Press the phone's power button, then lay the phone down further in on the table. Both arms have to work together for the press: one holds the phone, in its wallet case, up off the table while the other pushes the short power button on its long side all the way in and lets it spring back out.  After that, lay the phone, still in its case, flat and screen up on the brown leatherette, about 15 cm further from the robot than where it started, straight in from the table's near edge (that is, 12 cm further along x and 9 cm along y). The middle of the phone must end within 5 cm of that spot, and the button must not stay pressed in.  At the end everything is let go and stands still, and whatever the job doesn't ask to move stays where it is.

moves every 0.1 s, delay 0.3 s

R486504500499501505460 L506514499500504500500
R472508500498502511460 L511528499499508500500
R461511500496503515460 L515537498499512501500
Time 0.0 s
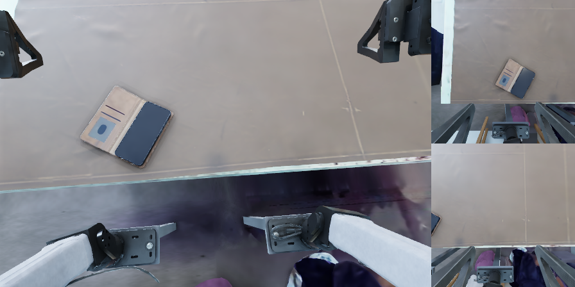C572 R567565311497589546600499507092 L429566300498589546600498509092

R456511500496504518460 L519532500503515502500
R455509500497506520460 L520529503506516502500
R455510501497506521477 L520528504507516501500
R455509500498507521495 L520529505506516500500
R454506501498507521500 L521530506506516500500
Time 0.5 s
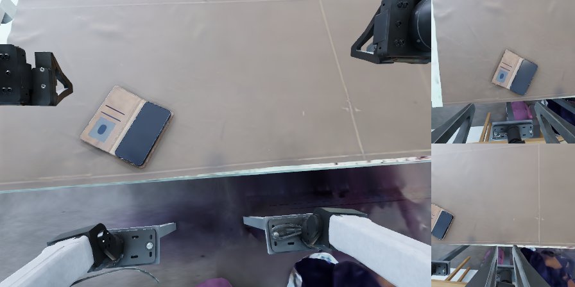C572 R554569310486590541599513507005 L434582298502592539600498498092

R454503500499507521500 L522529506506516499500
R453501501500507522500 L523530505506517499500
R453501500500507522500 L523529506506517498500
R454500501499506522500 L524529506506517498500
R453500502499506522500 L525530506506516498500
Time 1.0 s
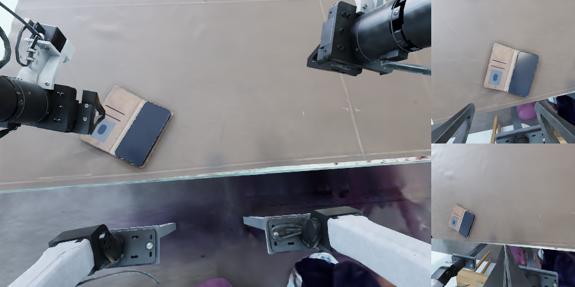C572 R537576310468588535594534500000 L439599297507593536598500481092

R452500503499506523500 L526531505506515497500
R453500502499506522500 L525529505506514497500
R453497503500506523500 L525528506506510497500
R453495504500506523500 L527529507506507497500
R453495504500506523500 L527531506505504496500
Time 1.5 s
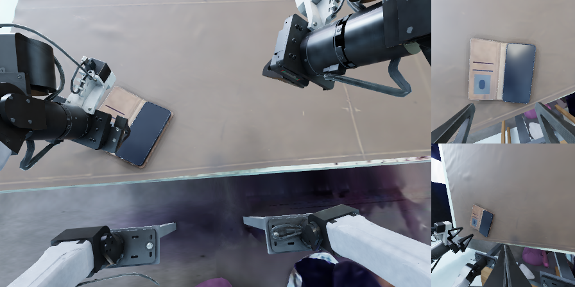C572 R520582309452582532584553492000 L447615296512593533593501464092

R452494504500506524500 L518521507504501497500
R452494504500506524500 L509508508504498497500
R455491505501506523500 L503499510504498498500
R467486506502505519500 L502498506503498498500
R471485507502504517500 L502500502
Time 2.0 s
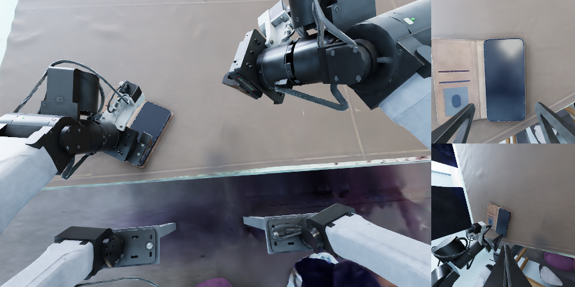C572 R503587308437572531570569483000 L454626296516592535590500457092

R474488506502503515500
R474492503501502514500 L502501499
R477495502500501512500
R480495503500501510500
R483496503500501509500
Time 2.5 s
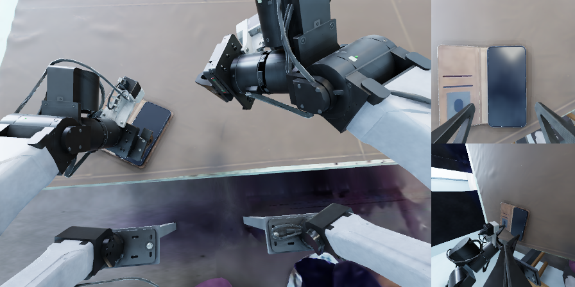C572 R493587309428561534557579480000 L454626297517591538591500459092

R484497502500500508500
R485498501500500507500
R485498501500500507500
R487499501500500507500
R490499501500500505500
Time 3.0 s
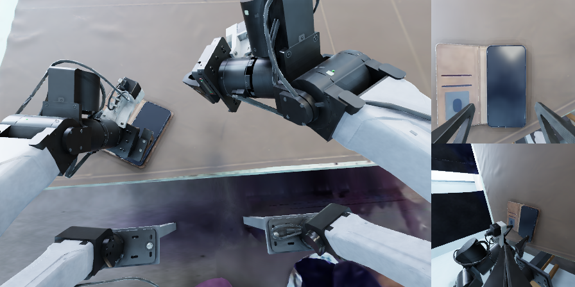C572 R488587309424555535550583478000 L455626297517591538591500459092

R493498501501500504500
R494497501501499503500
R495497501501499503500
R495498500
R495498500
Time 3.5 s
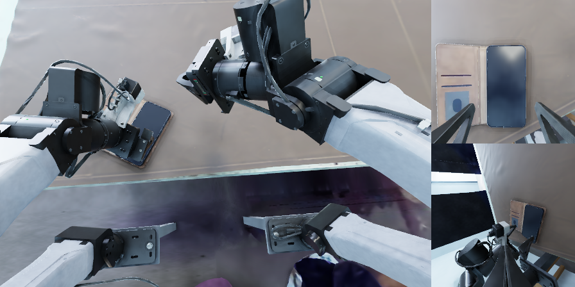C572 R486587309423553535547585477000 L455626297517591538591500459092

R496499500
R497499499
R498500499
hold
hold
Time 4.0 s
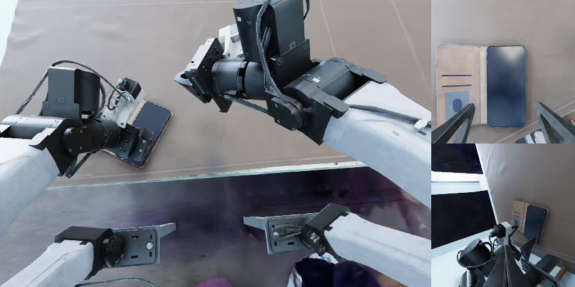C572 R485587310421551535546586478000 L455626297517591538591500459092

hold
hold
L500509499
L501516498
L501519498
L501516502
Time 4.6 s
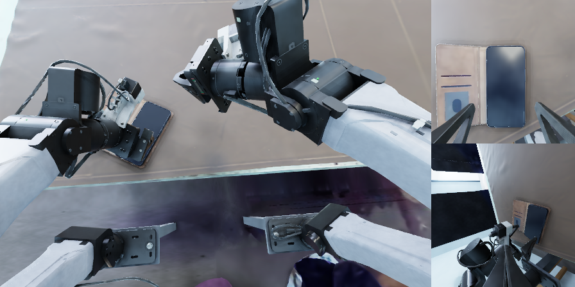C572 R485587310421550535545586478000 L455626297517591538591500459092

L500513505
L500513505
L500513504
L500509504
L500509504
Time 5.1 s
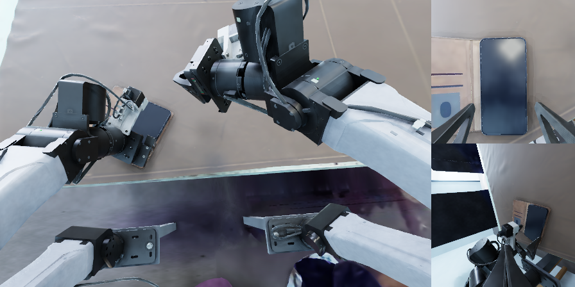C572 R485587310421550535545586478000 L455632296518591538591500458092

L501510505
L501512504
L500510503
L499507502
L499505502
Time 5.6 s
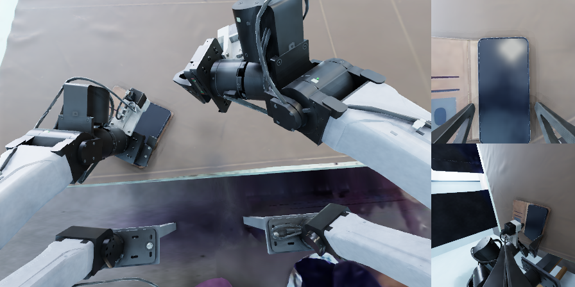C572 R485587310421550535545586478000 L456635297518591538591500458092

L499505501
L499505500
L499506500
L499505500
L499503500
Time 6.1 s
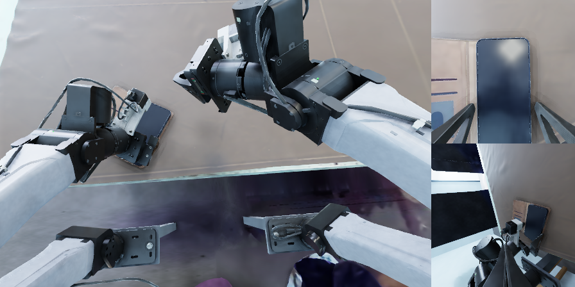C572 R485587310421550535545586478000 L456635297518590539591500458092

hold
hold
hold
hold
hold
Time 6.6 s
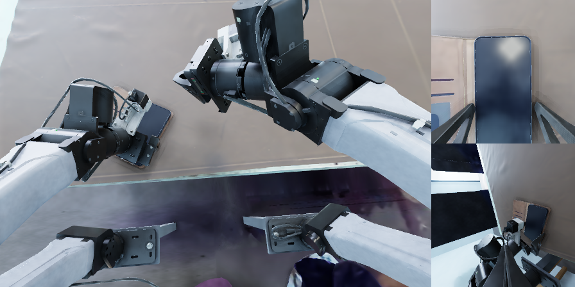C572 R485587310421550535545586478000 L456636297518591538591499459092

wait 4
L499500500500500501472
L499500500500500501472
L499500500500500501487
L500500500500500500487
L500500500500500500487
L500487501
L499475502
L499461506
L498448511
L498440518504500500490
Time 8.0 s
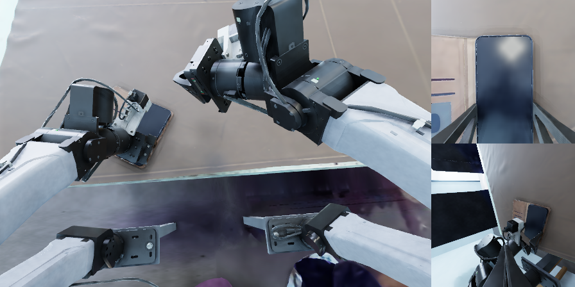C572 R485587310421550535545586478000 L456636297517591537591499459078

L498441523503501494490
L497446523499501489490
L498457521495501482490
L503466518492503477490
R490506505 L508471515491505473490
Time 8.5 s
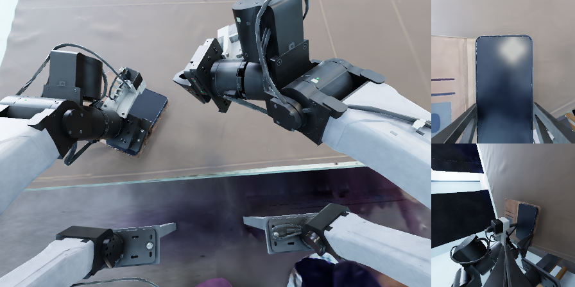C572 R485587310421550535545586478000 L454619303517592536592498461078

R481513509 L511469516491506470490
R482511510 L513471512496506476490
R482504514503502502500 L514470511498505476490
R482496517506503503500 L515470508498505477490
R481497518506503503500 L512470511497504476490
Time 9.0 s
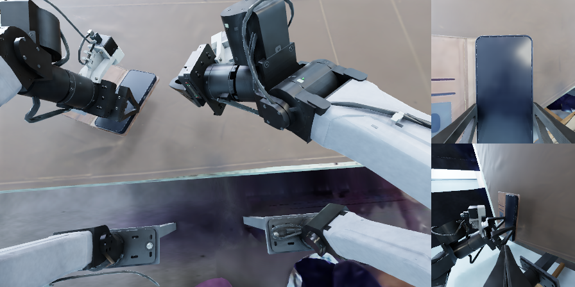C572 R481593309422554530549584475000 L450614312537590524590472466078

R485493516506503503500 L510474509499503481490
R487488517506503504500 L511476503501503485490
R487484517507503505500 L512478498502503488490
R486486517506502504500 L511479499502502489490
R486485517506502504500 L510479501503502490490
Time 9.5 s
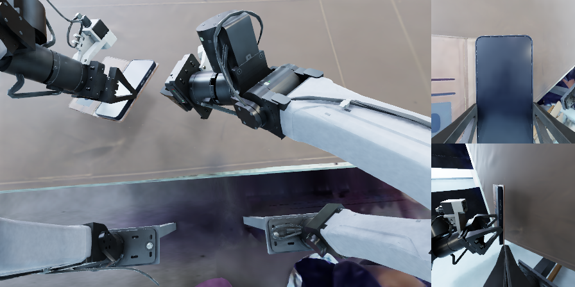C572 R476599311422555530549583474000 L451611315550585518584457467078

R487483517507502504500 L509479502504502490490
R487483516507502505500 L508482502504501491490
R487484515507502504500 L507487501502501493490
R488484515506502504500 L506491500501501495490
R490481514506502504500 L505493500501501497490
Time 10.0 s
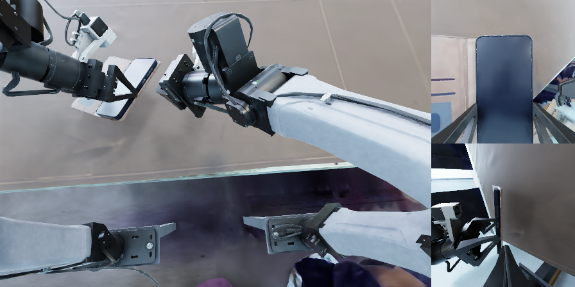C572 R473601312422555530549583474000 L452608315555582518581453465078

R493480514506502504500 L503497500
R494480513506502504500
R494480512506502504500
R494481512506502504500
R495484511505502504500
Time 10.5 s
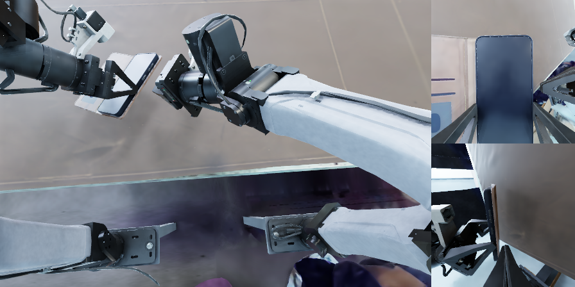C572 R471602313422555530549583475000 L454605315559579518579450464078

R497490507503502502500
R499496503
hold
hold
hold
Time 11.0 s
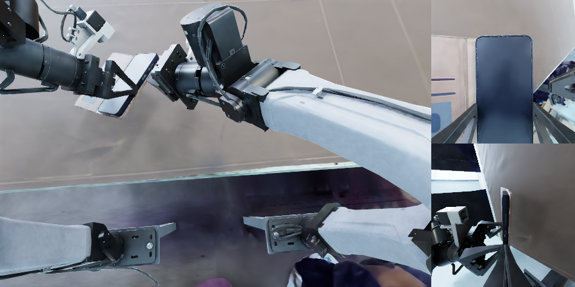C572 R470597316421551535546586478000 L454605315559579518579450464078

hold
R497503502
R495505504
R494507505
R495505505
R494503504
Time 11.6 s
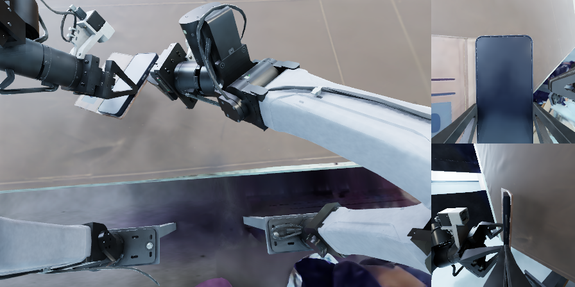C572 R469598317421551535546586477000 L454605315559579518579450464078

R493501505
R493501504
R496500503
R498499502
R499498501
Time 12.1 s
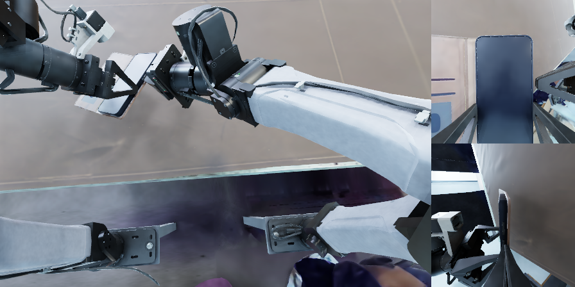C572 R467600318422552534546586477000 L454605315559579518579450464078

R499498501
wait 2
R509492496
R518486492
R518486492
R515488490
R513497491
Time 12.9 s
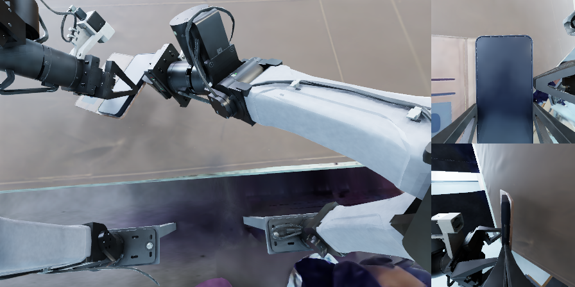C572 R466600318421551535546586478000 L454605315559579518579450464078

R512506491498499498500
R511506491497499498500
R511506491498499498500
R509504493
R506501494
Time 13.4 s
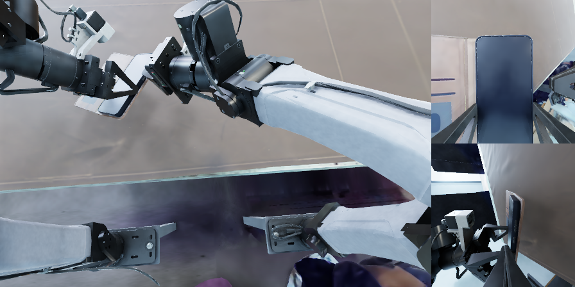C572 R468596318421549536544587479000 L454605315559579518579450464078

R502501496
R501501497
R500501498
hold
hold
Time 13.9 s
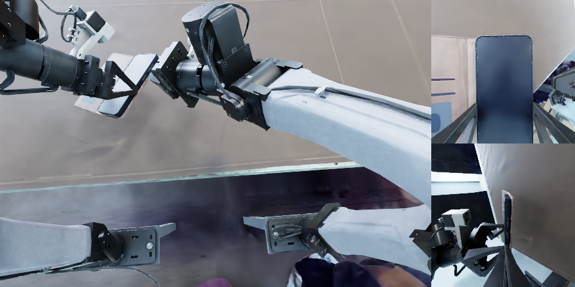C572 R470596317421550535545586478000 L454606315558579518579450464078

hold
R496502502
R493504504
R491505505
R489507506
R488508508
R486509510
R484507510
R484503510
R485498510
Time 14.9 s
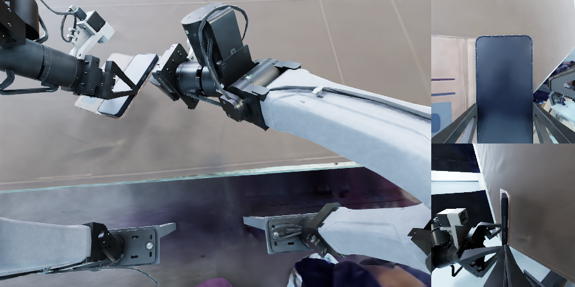C572 R470599316422552534547585477000 L454606315558579518579450464078

R486495510502501502500
R487494510502501502500
R487495510502501502500
R488498509
R491499507
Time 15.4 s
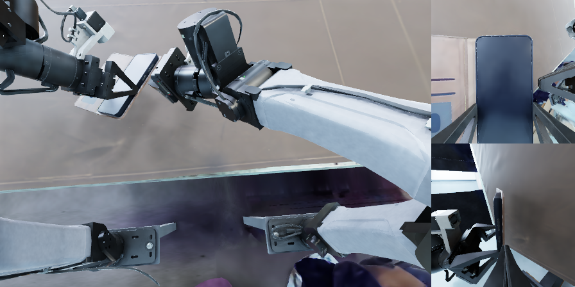C572 R469600317422552533547585477000 L454606315558579518579450464078

R495498505
R498496504
R499497504
R500499502
hold
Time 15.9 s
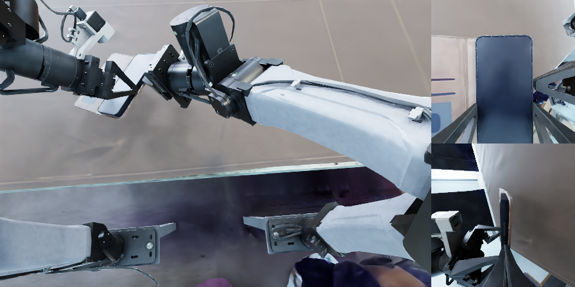C572 R466600318421551534546586478000 L454606315558579518579450464078

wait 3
R505499498
R508498496
R511497495
R513496493
R514495491
R516494490
R518494489
R518497489
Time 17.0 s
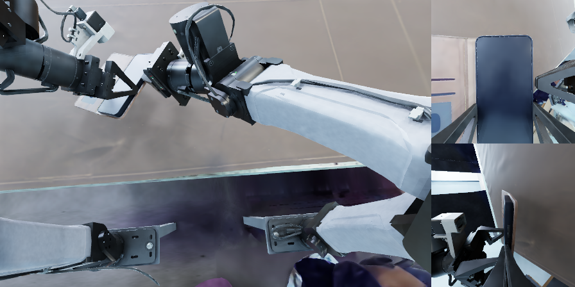C572 R466599319421550535545586478000 L454606315558579518579450464078

R515501489
R513504490498499498500
R512505490498498498500
R512504490498498498500
R511503491498498498500
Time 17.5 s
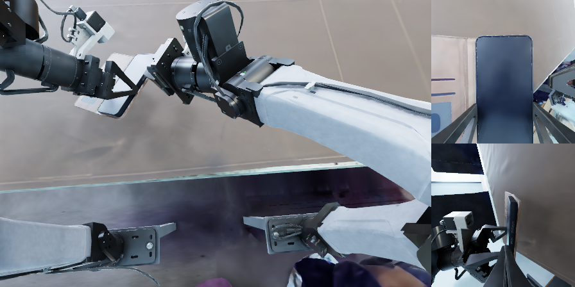C572 R468596319421549537544587479000 L454606315558579518579450464078

R508501491
R504501493
R502502495
R501503498
hold
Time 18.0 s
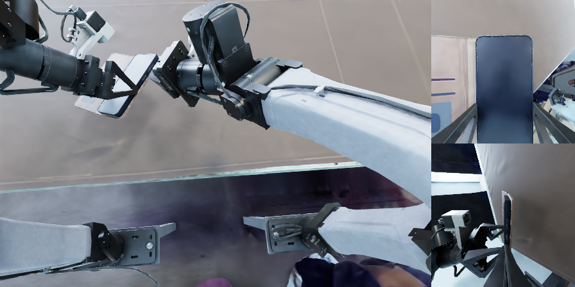C572 R471596317421550535545586478000 L454606315558579518579450464078

hold
R496502503
R493504504
R491505505
R489507506
R487508508
R486508510
R484505511
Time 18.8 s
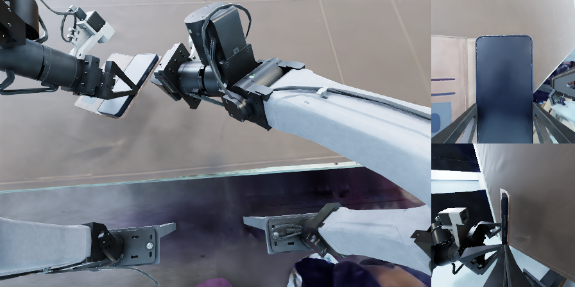C572 R471597316421551534546586478000 L454606315558579518579450464078

R484500511502501502500
R485495511503501503500
R486493511504502503500
R487492510504502503500
R487493510503502503500
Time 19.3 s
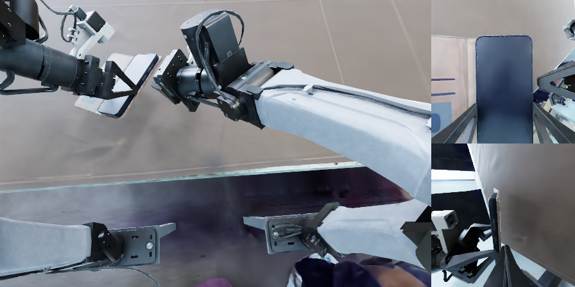C572 R470602316422554532549584476000 L454606315558579518579450464078

R488494510503502503500
R491495509502502503500
R495496507
R498498504
R499498502
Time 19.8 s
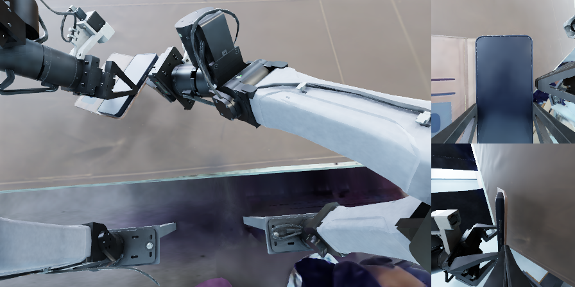C572 R467601317421552533547586478000 L454606315558579518579450464078

hold
hold
hold
R499502500
R499503500
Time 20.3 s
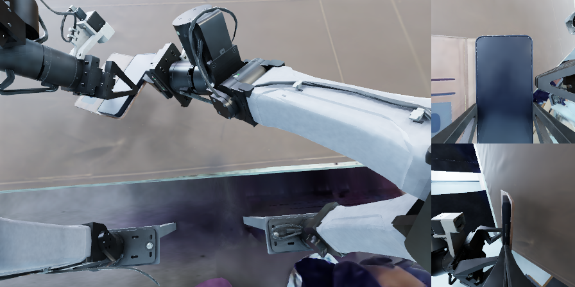C572 R467600319421550535545586478000 L454606315558579518579450464078

R498503500
R497503501
R495503502
R494503503
R492504504
R490505505 L502498499
R492504504 L502498499
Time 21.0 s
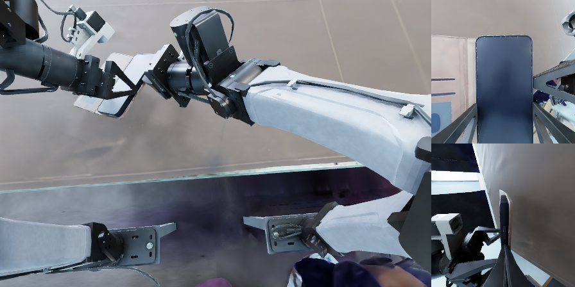C572 R466601319421551534546586477000 L453606315557580519580451464078

R492505504 L504497498500500497490
R492506504 L507497497499501496490
R491507504 L507497497499501496490
R490508504 L508496496499502496490
R490508504 L511496495499502495490
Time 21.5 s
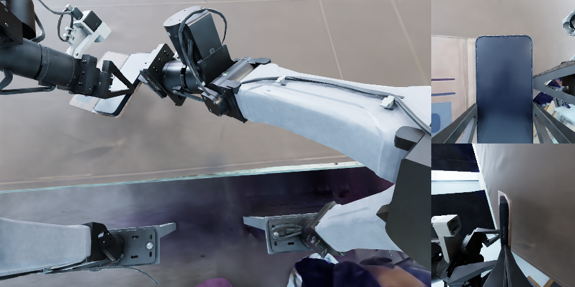C572 R463602320421551534545586477000 L451606316555581521582454465078

R490508504 L512495494498503494490
R493507503 L514494493498503493490
R494506501 L516494492498503492490
R495506501 L517493492498504491490
R495505501 L517493492498504491490
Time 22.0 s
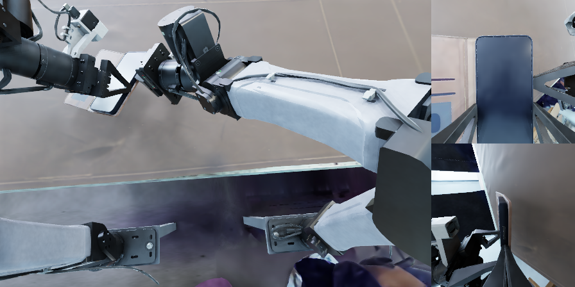C572 R461603322421551534545586477000 L449607317551583523584457466078

R496505501 L517493491498504491490
R496505501 L518493491498504491490
R496505501 L518493491498504491490
R496505501 L518493492498504491490
R507497496 L518493491498504491490
R518489490 L518493491498504491490
R518489490 L518493492498504491490
R528482485 L517503502501504499490
R534478481 L511514515505503509490
R531485482 L503515517506501511490
R534486479499498497500 L489520530510497518490
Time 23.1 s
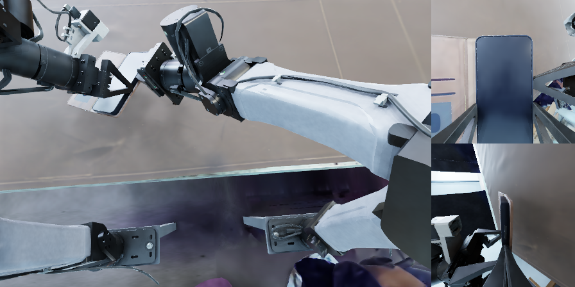C572 R463600320421549535544587478000 L452606316556581520581453465078

R536489476497497496500 L479526542513494524490
R532497476496497496500 L475524540513493524490
R534493475496497496540 L476528543513493526490
R536493473496496496540 L474532547514492528490
R531499475496496496540 L473529544513492526490
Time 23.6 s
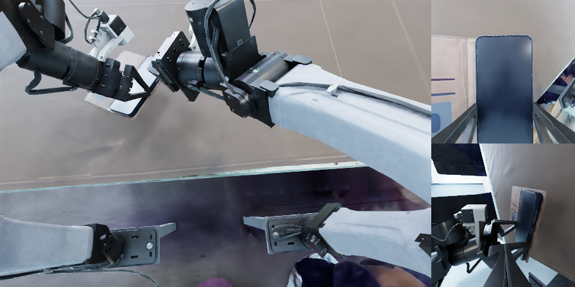C572 R473589318421547539542588479000 L460611318550584520581461457078

R522504479496496497540 L472535545513492526490
R512512482495495496540 L470538545514491526490
R509516484495496496526 L471534542513491524490
R509514486496496497510 L472532538511491519490
R509513487496497497500 L472528535511490515490
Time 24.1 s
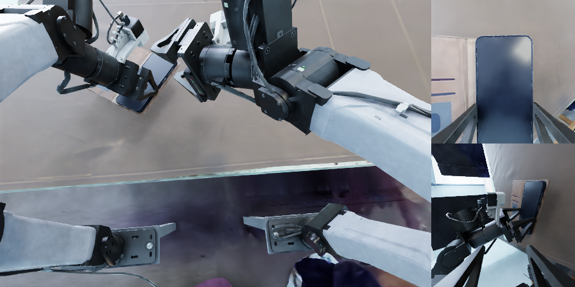C572 R480583314421547539542588480082 L460620325535590527586481452078

R507509489497497498500 L472527533510490513490
R504502493 L473526530509490512490
R502498496 L474522529509491512490
R501499499 L474519529509491512490
L475517528509491512490
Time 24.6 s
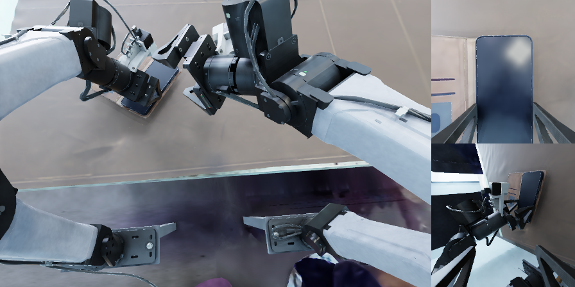C572 R483587311421551535546586478091 L459629327529591528587487452078

L475517527509491511490
L475518526508491511490
L475519526507491511490
L475516526508491511490
L475512525508491511490
